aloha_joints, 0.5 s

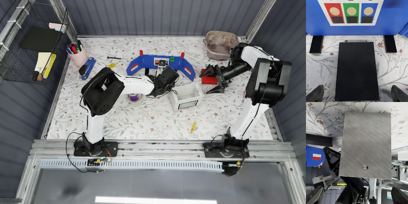R joints -8 109 80 -86 -50 54, 285 -214 131, -16 81 -57, -97 -23 -5, 90. L joints -51 113 70 -12 -31 -37, 359 -6 51, 71 -6 -70, -9 -100 0, 90. Camera -196 23 840, 47 2 -88, 1 -100 -1
[-0.898, 1.972, 1.213, -0.204, -0.533, -0.640, 0.99, -0.133, 1.904, 1.388, -1.507, -0.879, 0.951, 0.99]

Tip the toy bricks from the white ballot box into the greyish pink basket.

[-0.899, 1.951, 1.194, -0.217, -0.544, -0.643, 1.00, -0.133, 1.919, 1.384, -1.541, -0.884, 0.949, 1.00]
